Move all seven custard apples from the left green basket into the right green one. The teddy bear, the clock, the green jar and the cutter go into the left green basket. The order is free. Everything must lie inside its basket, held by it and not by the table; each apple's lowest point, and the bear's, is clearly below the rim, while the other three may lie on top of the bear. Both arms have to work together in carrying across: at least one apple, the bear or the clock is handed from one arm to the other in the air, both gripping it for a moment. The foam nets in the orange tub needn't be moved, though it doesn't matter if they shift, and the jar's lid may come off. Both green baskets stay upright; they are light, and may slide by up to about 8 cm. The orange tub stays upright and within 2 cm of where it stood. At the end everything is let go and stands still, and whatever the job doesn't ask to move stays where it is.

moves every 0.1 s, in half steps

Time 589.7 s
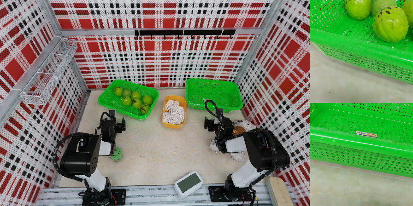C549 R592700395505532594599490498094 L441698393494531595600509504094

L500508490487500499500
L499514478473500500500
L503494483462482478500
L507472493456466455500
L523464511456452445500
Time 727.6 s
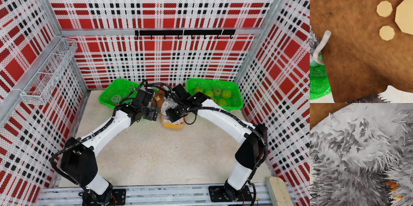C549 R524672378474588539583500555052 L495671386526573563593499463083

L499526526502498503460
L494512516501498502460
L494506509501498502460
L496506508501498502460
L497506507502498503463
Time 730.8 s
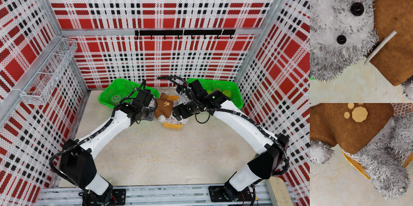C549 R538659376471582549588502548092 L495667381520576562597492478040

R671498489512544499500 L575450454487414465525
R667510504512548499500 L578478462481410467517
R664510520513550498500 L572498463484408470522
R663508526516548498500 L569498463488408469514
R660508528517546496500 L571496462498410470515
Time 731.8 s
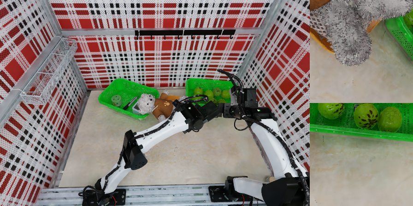C549 R595660379505573568600499494092 L545667369505576565573452549088

R506508501 L469532515503478505500
R502508499 L467504519505484504500
R502510499 L476480515509488499500
R502510499 L480478510508492501500
R502512499 L480478507507494503500
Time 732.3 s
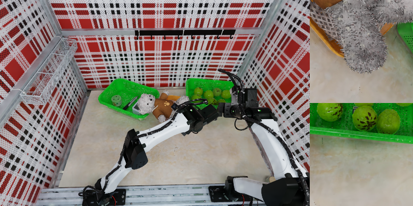C549 R595659379505572569600499494092 L543672370501576565570454554088

R502512499 L477480506507494503500
R502512499 L477480506505494504500
R502512499 L476480505505494504500
R502512499 L476480505505494504500
R502510499 L476480505505494504500
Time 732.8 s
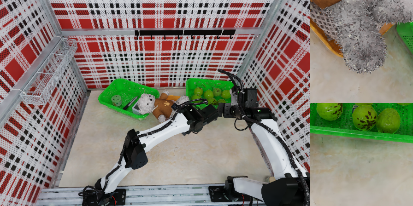C549 R595660379505572569600499494092 L543672370501576565570453554088

R502508499 L476480505505494504500
R502506499 L476480505505494504500
R500506500 L476480505505494504500
L476480505505494504500
L476480505505494504500
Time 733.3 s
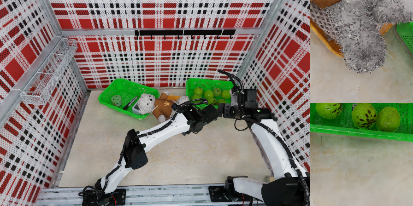C549 R595660379505573568600499494092 L543672370501576565570453554088

L476480505505494504500
L478480503505494504500
L482482503504496502500
L486482500
L490482500
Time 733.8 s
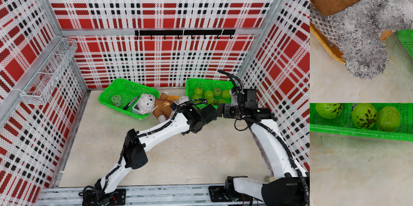C549 R595660379505573568600499494092 L542671371498575566570453555088

L492484499
L492484499
L492486499
L492486499
L492486499
L498492514503498498500
L501500529505498497500
L504526561507496495500
L507550586508494494500
L505582593
L505606587501500504500
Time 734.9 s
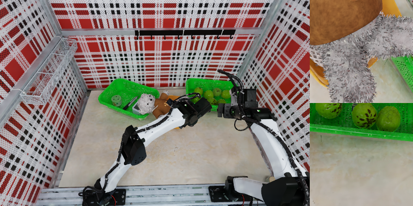C549 R595661379505573568600499494092 L538674384497572569564448557088

L511606563496504508500
L516594543496506508500
L515574524495506506500
L510564515492506506500
L511554509493506505460
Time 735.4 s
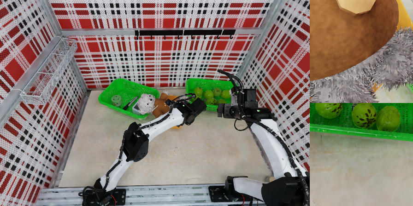C549 R595661379505573568600499494092 L537683391494571570564449557079

L511552505492506506460
L512548499492506506460
L513544498491506504460
L513544498492506503460
L513544498492506503480
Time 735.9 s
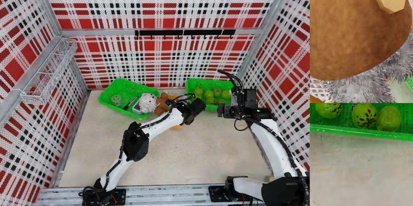C549 R595661379505573568600499494092 L537684392494571570565449557000

L513544498491506504500
L512542499492506506500
L512542496492506506500
L505528494490506507500
L499512488489506508500
L493484490482516503500
L488460494478526496500
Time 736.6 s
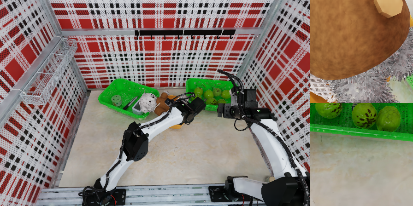C549 R595661379505573568600499494092 L536683391495573568566452557000

L458460513474536484500
L432450529473542473500
L408450536472542468500
L408456543476544466500
L417476539481548467500
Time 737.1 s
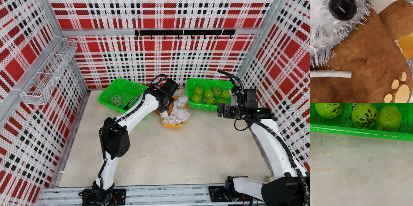C549 R595661379505573568600499494092 L513673400513582555567452556000

L424492535482554468500
L428488537492556464500
L428476544503556459500
L423472543513554456500
L423466543522554455500
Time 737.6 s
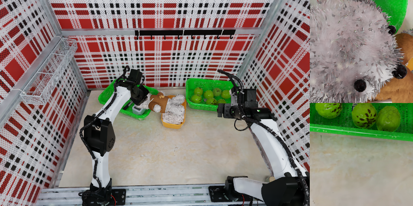C549 R595661379505573568600499494092 L486673411537581545567443548000

L417474552525544460500
L410484559528534463500
L450514543520526473500
L493550525509524481500
L531556510502522486500
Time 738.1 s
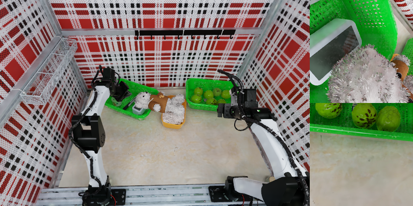C549 R595661379505573568600499494092 L466673418550571550561430537000

L543542506502522489500
L537520508505518489500
L534508510506516491500
L530510508504514492500
L530512508504512492500
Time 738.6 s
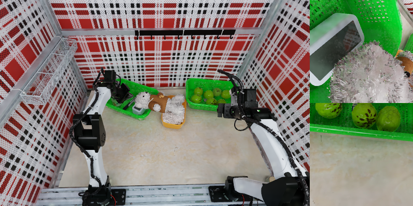C549 R595661379505573568600499494092 L467675418552570548562430536000

L530512508504512492500
L530512508504512492500
L531514505501512492500
L531514505501512492500
L530514504501512492500
L530514504501512492500
L530514504501512492500
L530514504501512492500
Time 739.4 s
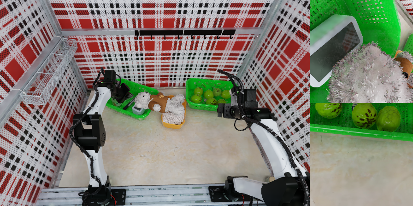C549 R595661379505573568600499494092 L468675419553570548561429535000

L530514504501512492500
L527516503500512493500
L518516504499508496500
L510510503
L504500502
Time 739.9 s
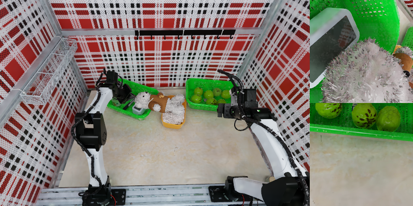C549 R595661379505573568600499494092 L471677419557568546561428533000

L504496502
L503498500
hold
L496484488497502500514
L491470474490502500509
L494438460487488506525
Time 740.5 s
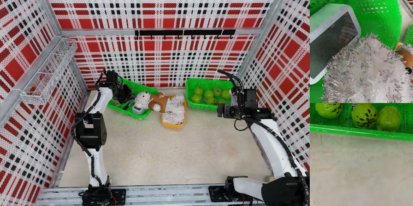C549 R595661379505573568600499494092 L471677418557570544561429535014

L498404452488474514516
L533402432487458524530
L568404412486450529520
L595418395488448531530
L593436392486444532520
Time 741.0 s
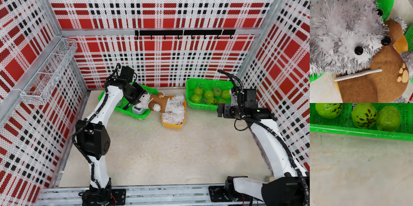C549 R595661379505573568600499494092 L488664403541580544564440549060

L586452407490440531526
L582458419498436531516
L596464442512438523517
L608482462521438519510
L616516469522452517509
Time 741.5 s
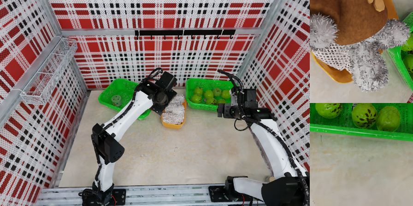C549 R595661379505573568600499494092 L520656386522582553559445560089

L621532473522464514505
L566540497515472514500
L516536526509476513500
L474516536507478510500
L458496535509480509500
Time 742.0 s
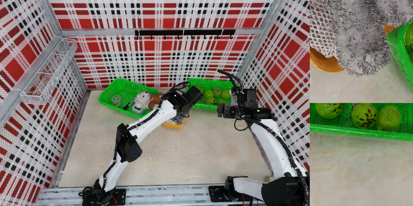C549 R595661379505573568600499494092 L537667383513581558557446562093

L465484523507484507500
L473484514506488505500
L475486513506488505500
L474492511505490507500
L474494511505490507500
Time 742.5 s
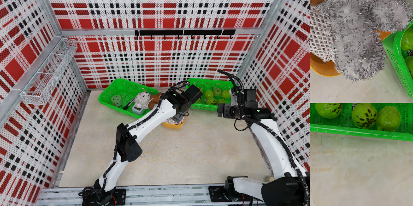C549 R595661379505573568600499494092 L536665384513580559556445562093

L474494511505490507500
L474494511505490507500
L474494511505490507500
L474494511505490507500
L474494511505490507500
L475494510503492508500
L480496507502494506500
L488496504
